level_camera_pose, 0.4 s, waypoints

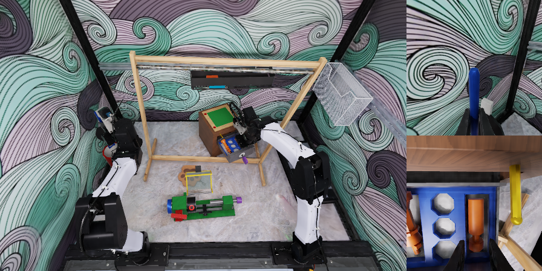R 193 737 578, -8 92 38, 90 -10 42, 26. L -401 543 526, -83 -1 56, 56 0 83, 9. Camera 888, 0 76 65, 100 0 0
R548684395492592538590490542026 L400636381417499556556500583009

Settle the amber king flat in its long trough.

R542676392486590541590494544025 L400636381417499556556500583000
